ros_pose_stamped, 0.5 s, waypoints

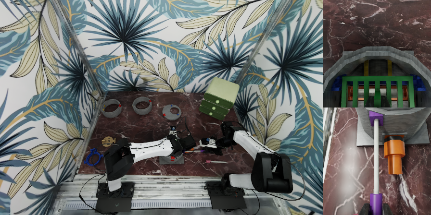R 192 -211 90, -5 63 -77, 100 1 -6, 14. L 223 -13 101, 50 1 -86, 2 -100 0, 7. Camera -99 68 890, 61 -2 -79, -1 -100 2
right_pose: {position: {x: 0.1916, y: -0.2108, z: 0.0900}, orientation: {x: -0.668, y: -0.664, z: -0.217, w: 0.258}}
right_gripper: {position: 0.0137}
left_pose: {position: {x: 0.2226, y: -0.0126, z: 0.1014}, orientation: {x: -0.965, y: -0.010, z: -0.261, w: 0.004}}
left_gripper: {position: 0.0066}

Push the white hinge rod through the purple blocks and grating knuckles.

right_pose: {position: {x: 0.1923, y: -0.1922, z: 0.0887}, orientation: {x: -0.667, y: -0.665, z: -0.216, w: 0.257}}
right_gripper: {position: 0.0117}
left_pose: {position: {x: 0.2227, y: -0.0129, z: 0.1016}, orientation: {x: -0.965, y: -0.011, z: -0.261, w: -0.001}}
left_gripper: {position: 0.0000}
